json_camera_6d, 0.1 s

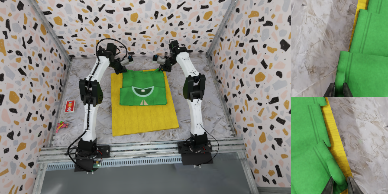R 106 -201 1096, -51 26 82, 18 -90 39, 20. L -146 -191 1092, 45 19 87, 35 86 -36, 13. Camera 960, 1 -49 -87
{"right": {"position": [0.106, -0.201, 1.096], "rotation": [-0.841, -0.347, -0.414, 0.179, -0.902, 0.393], "gripper": 0.020}, "left": {"position": [-0.146, -0.191, 1.092], "rotation": [0.821, -0.467, -0.328, 0.346, 0.864, -0.364], "gripper": 0.013}}

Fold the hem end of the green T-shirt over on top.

{"right": {"position": [0.098, -0.207, 1.083], "rotation": [-0.849, -0.275, -0.451, 0.101, -0.922, 0.373], "gripper": 0.000}, "left": {"position": [-0.139, -0.200, 1.077], "rotation": [0.835, -0.404, -0.372, 0.272, 0.893, -0.360], "gripper": 0.000}}
